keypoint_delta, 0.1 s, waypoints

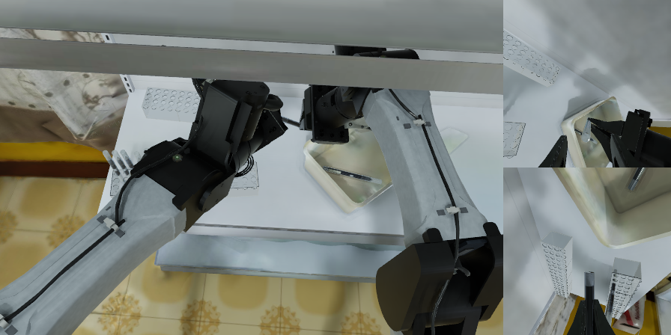R 100 552 374, -33 89 30, 1 32 -95, 8. L 21 470 342, 34 53 77, 73 -67 14, 41. Camera 711, 0 89 46, 100 0 0

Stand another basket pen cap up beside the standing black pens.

R502497499499501494499498506 L500499500504497502497503501
